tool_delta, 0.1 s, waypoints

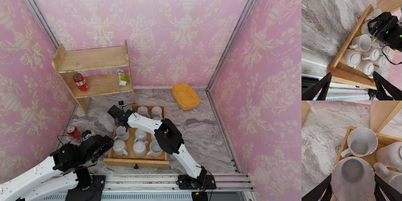R -184 789 491, -18 79 59, 97 3 26, 77. L -247 723 270, 20 82 54, 75 -49 45, 95. Camera 890, 0 77 63, 100 1 0

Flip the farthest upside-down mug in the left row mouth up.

R489504504498497498517 L501500500504501499501
